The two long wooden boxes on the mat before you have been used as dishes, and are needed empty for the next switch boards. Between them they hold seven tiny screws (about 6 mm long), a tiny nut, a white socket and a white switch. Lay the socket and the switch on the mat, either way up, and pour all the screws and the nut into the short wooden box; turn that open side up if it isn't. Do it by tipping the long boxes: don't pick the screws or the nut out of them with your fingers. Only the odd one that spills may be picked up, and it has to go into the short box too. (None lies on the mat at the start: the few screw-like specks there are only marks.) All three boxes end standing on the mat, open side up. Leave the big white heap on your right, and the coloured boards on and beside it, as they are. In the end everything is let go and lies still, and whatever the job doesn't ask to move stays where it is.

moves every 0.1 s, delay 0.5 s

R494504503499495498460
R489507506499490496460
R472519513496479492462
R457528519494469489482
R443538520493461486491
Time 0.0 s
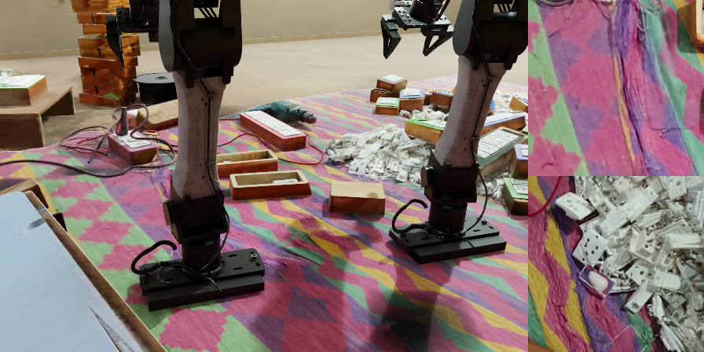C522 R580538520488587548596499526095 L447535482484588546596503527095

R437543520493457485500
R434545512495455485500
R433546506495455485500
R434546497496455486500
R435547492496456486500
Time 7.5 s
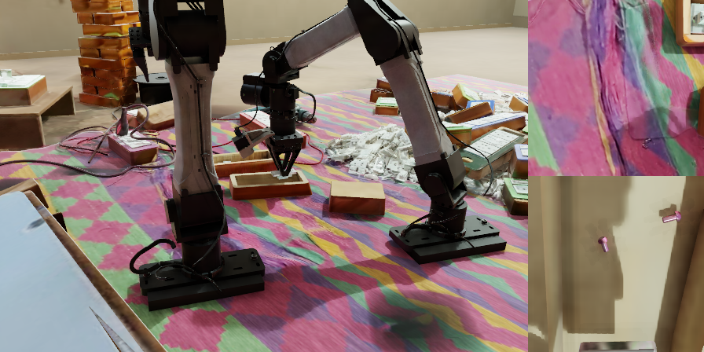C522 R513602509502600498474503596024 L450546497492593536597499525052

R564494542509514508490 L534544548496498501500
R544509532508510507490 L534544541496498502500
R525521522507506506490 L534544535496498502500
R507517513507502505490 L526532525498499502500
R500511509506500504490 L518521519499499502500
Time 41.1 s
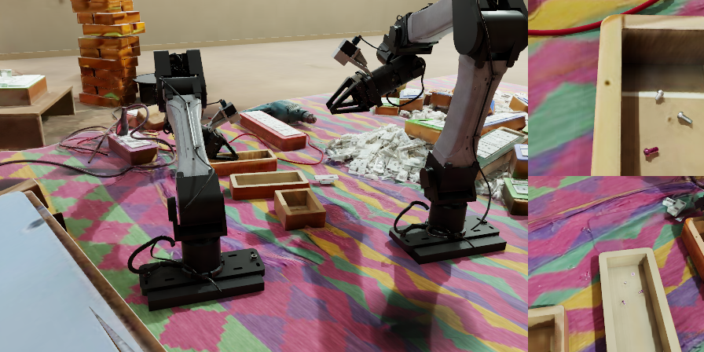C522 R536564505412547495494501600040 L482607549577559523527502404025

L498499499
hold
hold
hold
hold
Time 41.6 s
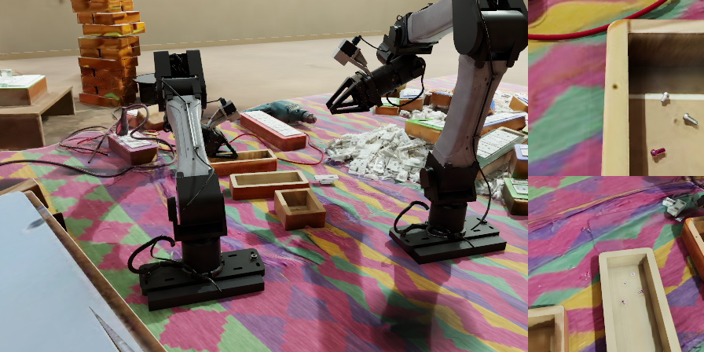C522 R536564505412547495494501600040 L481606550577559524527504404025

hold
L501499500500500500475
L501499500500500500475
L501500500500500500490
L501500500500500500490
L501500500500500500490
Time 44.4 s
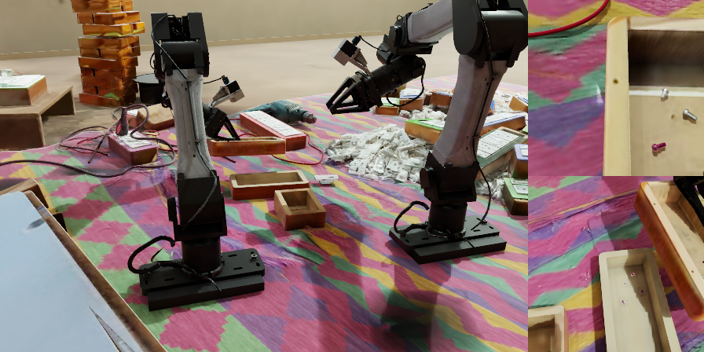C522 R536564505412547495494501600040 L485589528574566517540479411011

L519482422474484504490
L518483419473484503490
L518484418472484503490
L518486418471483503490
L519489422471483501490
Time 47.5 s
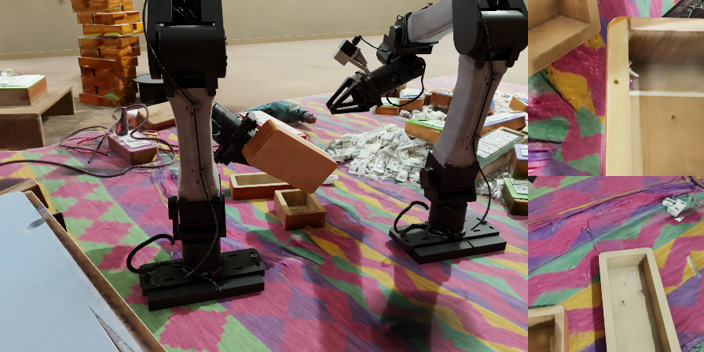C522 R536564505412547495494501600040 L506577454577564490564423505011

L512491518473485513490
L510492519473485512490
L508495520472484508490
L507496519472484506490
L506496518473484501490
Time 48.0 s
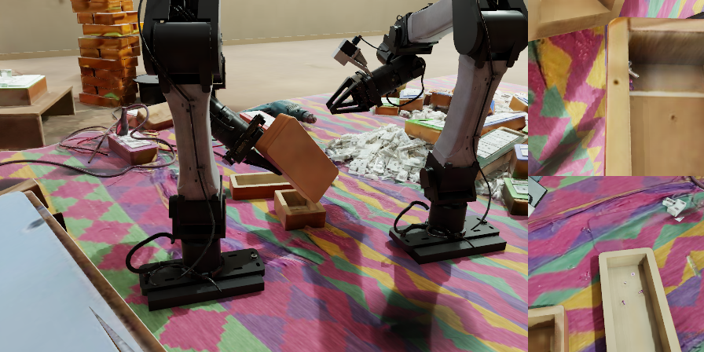C522 R536564505412547495494501600040 L509578454578561485561434543011

L506494518474483496490
L504494517476481491490
L501494517478480488490
L497496515481479485490
L495500511482479482490
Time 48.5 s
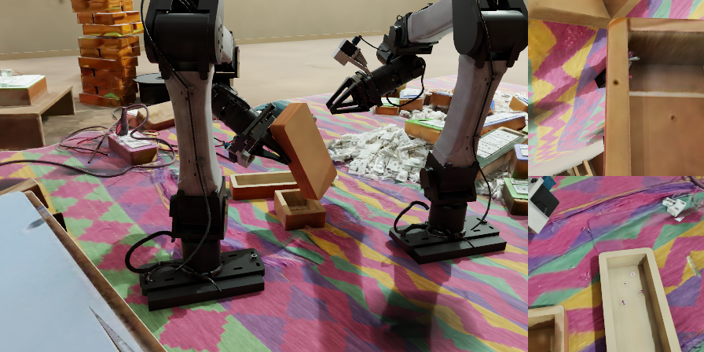C522 R536564505412547495494501600040 L513576461575562478555460573011

L493504507485479479490
L493505507489478478490
L492506505494478478490
L491506503497478478490
L492508500497481481490
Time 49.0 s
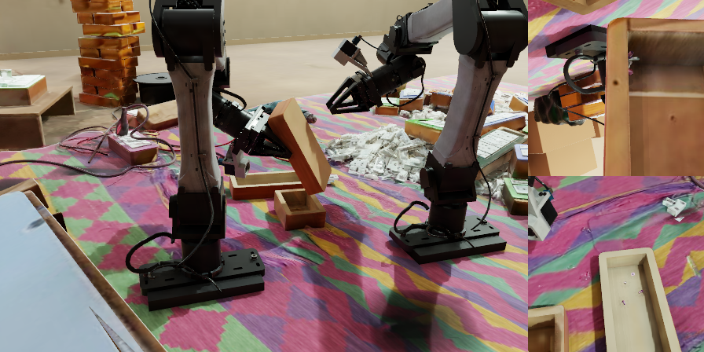C522 R536564505412547495494501600040 L513575467588545483528480594011

L493509498497485485490
L497505500500491491490
L499502501502496496490
L500499502502499498490
hold
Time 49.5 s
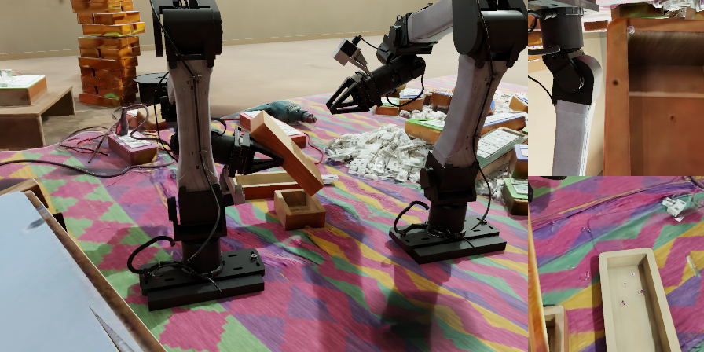C522 R536564505412547495494501600040 L509579467598519507494494600011

hold
hold
hold
hold
hold
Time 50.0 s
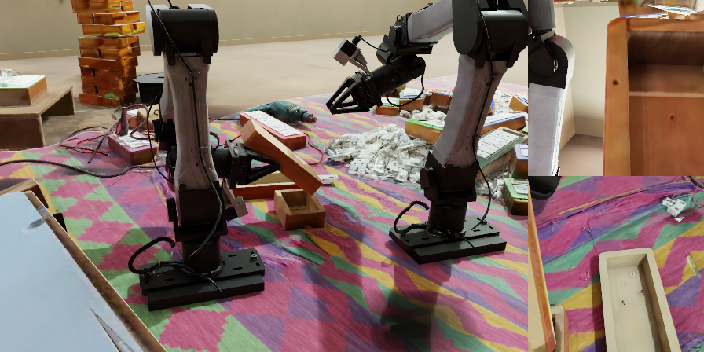C522 R536564505412547495494501600040 L507580466598510517483496598011

hold
hold
hold
hold
hold
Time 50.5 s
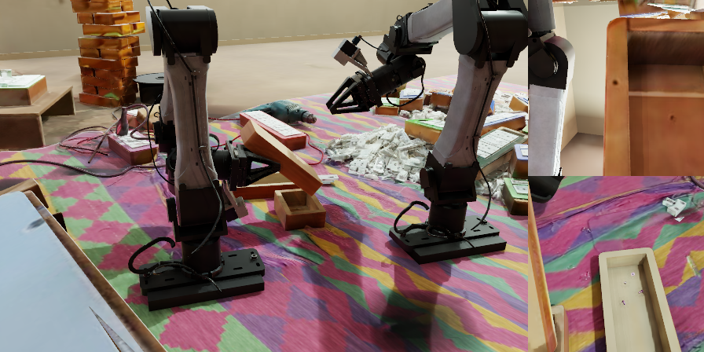C522 R536564505412547495494501600040 L507581466598509517483495598011

hold
hold
hold
L502498495495506506490
L504495490490512511490
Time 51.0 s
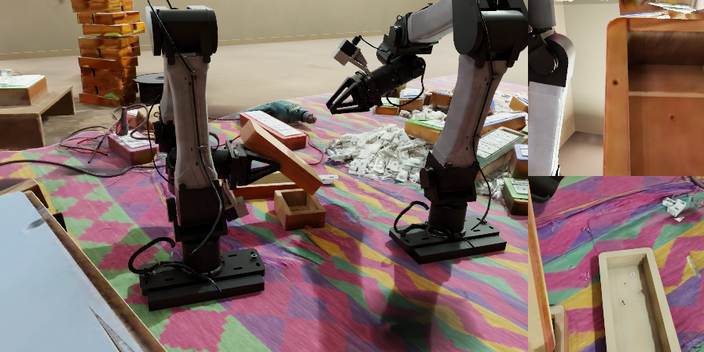C522 R536564505412547495494501600040 L507581466598509517483497599011

L507485487495523521490
L509478484500531528490
L509478483511536532490
L507484481518537532490
L503492483525537529490
L499495488532538526490
L492499507539537518490
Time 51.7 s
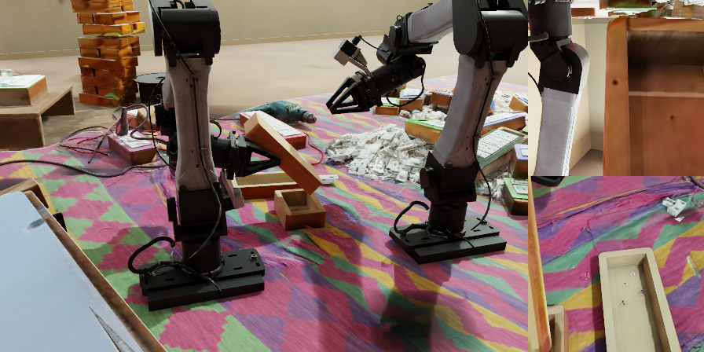C522 R536564505412547495494501600040 L508577467598520505496496600011

L487500524545536512490
L480505544547535506490
L477511556548535503490
L475515564550535501490
L473515568552534500490
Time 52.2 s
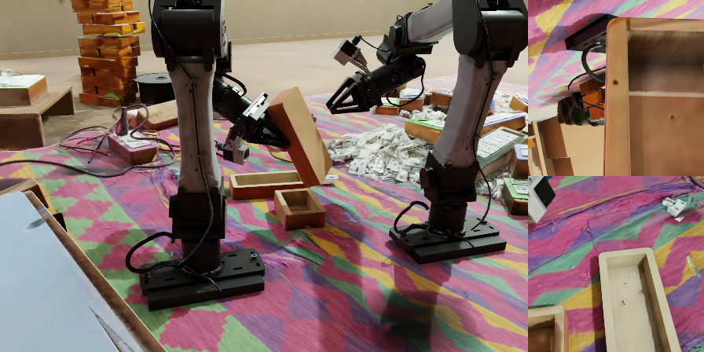C522 R536564505412547495494501600040 L513569465580555475545473585011

L474514573555534500490
L474514577557534500490
L475515577557534499490
L475516577557534499490
L477516577556533499490
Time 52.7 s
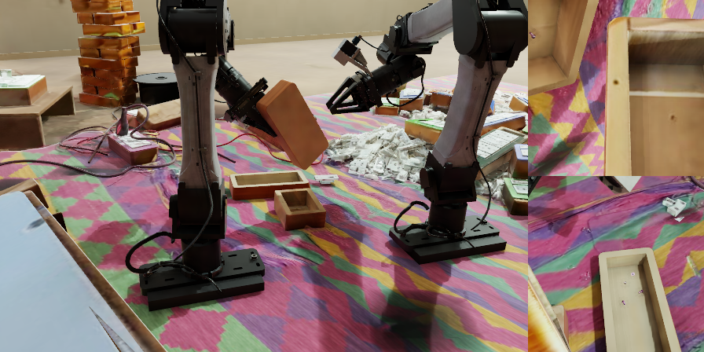C522 R536564505412547495494501600040 L507569482568570480571442539011

L478514577557533498490
R494505506501500500500 L481512576557533496490
R488509512502501499500 L481511576557533495490
R473524519501499497500 L482513573554531495490
R459537522499497494500 L482515570552530495490
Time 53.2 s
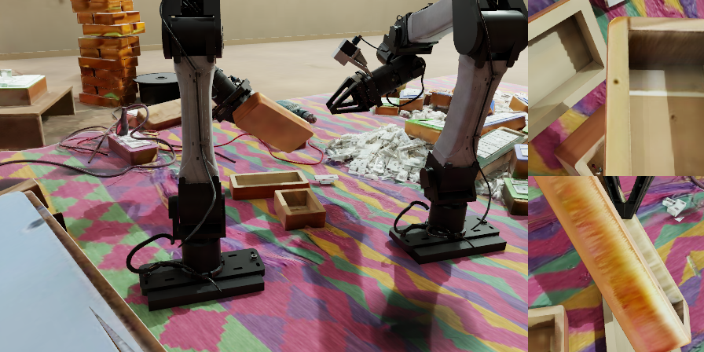C522 R536564505412547495494501600040 L497575506567574496571435474011

R449552523496495492500 L483520563547526496490
R446557525496495491500 L484523556541522497490
R448553526497496491500 L489528539529514498490
R449544528499496492500 L494531528521508499490
R460528524502497495500 L498529516513504499490
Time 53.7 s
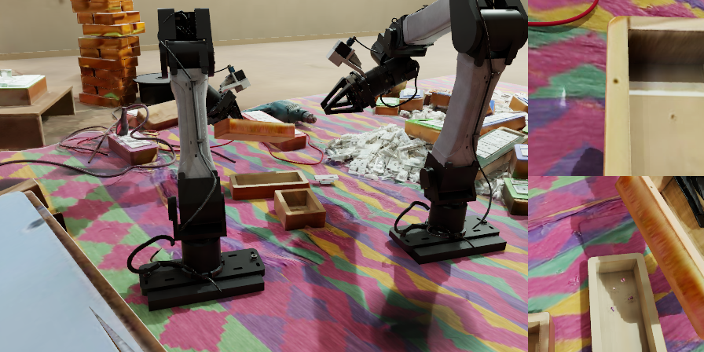C522 R531566508412547494493499600040 L488583532572568511548462421011

R470520517502497496500 L500528514510502499490
R484510509502499497500 L500528511507501498490
R490505506502500498500 L500526509505500498490
R495503503 L501521508505500498490
R495503503 L501517508505500498490
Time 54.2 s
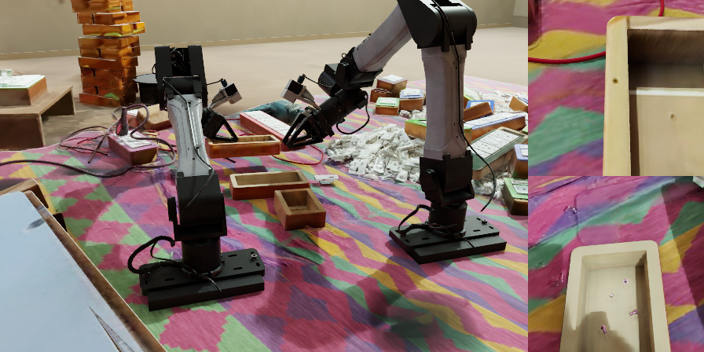C522 R513587513419554479483512598040 L482595547576562518530492405011

R495503503 L500512508505500498490
R495503503 L500510508505500498490
R496502502 L500508507505500499490
R497502502 L500507508505500499490
R499501501 L498510507505500501530
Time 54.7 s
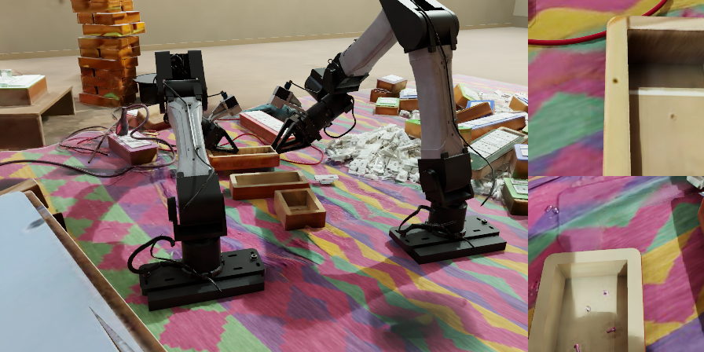C522 R507592516420556477481512597040 L482603548577561519528494404011

L495513506504500504530
L497504503502500503522
L498494500501500501500
L499478503503501500500
L500463506506501499500
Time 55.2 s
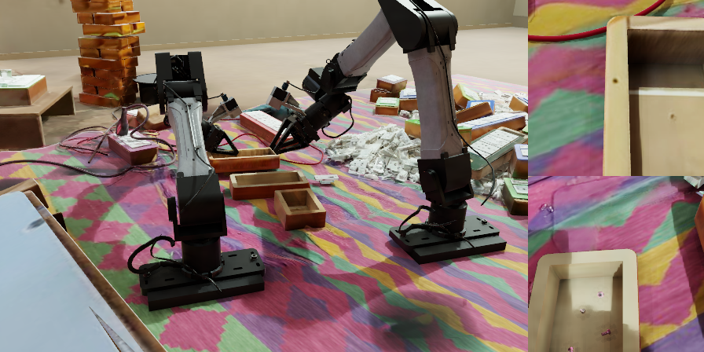C522 R506592517421557478481511598040 L482604548577561519528494404011

L500465508507501500500
L500477504505500500500
L500486502
L499488502503500500500
L499488502503500500500
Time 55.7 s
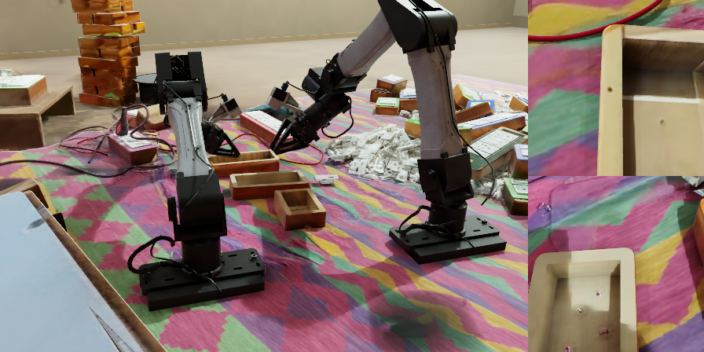C522 R506593517421557478481511598040 L482603548577561518527495404039

L499488503503500501500
L499488504504500501500
L499489504504500501500
L499489504504500501500
L499490503504500501500
